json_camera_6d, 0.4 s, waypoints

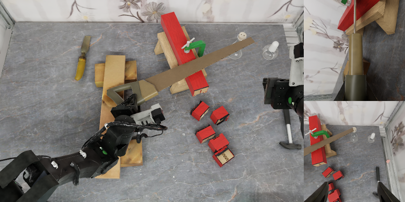R 321 -46 714, 0 -40 91, 100 -1 -1, 75. L -54 -2 908, 23 -71 66, 35 70 63, 24. Camera 958, -1 -40 -92
{"right": {"position": [0.321, -0.046, 0.714], "rotation": [-0.012, -0.915, -0.404, 1.000, -0.011, -0.005], "gripper": 0.075}, "left": {"position": [-0.054, -0.002, 0.908], "rotation": [0.907, -0.084, -0.412, 0.350, 0.695, 0.628], "gripper": 0.024}}

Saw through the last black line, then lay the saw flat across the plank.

{"right": {"position": [0.321, -0.047, 0.715], "rotation": [-0.012, -0.916, -0.401, 1.000, -0.011, -0.006], "gripper": 0.076}, "left": {"position": [-0.048, 0.015, 0.929], "rotation": [0.919, -0.147, -0.367, 0.354, 0.717, 0.600], "gripper": 0.048}}
